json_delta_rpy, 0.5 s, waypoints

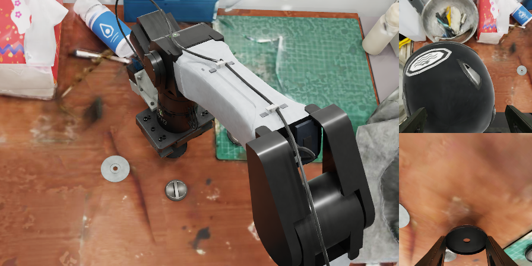R 359 -64 30, -1 0 -100, 54 -84 0, 47. L 281 279 299, 47 2 -88, 1 -100 -2, 92. Camera 8 0 798, 43 -13 -89, -6 -99 11

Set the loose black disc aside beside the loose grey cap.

{"right": {"position": {"x": 4.6, "y": -5.7, "z": -12.3}, "rotation": {"roll": -0.4, "pitch": 0.1, "yaw": -0.8}, "grip": 0.36}, "left": {"position": {"x": 0.1, "y": -0.1, "z": 0.2}, "rotation": {"roll": 0.0, "pitch": -0.1, "yaw": -0.1}}}
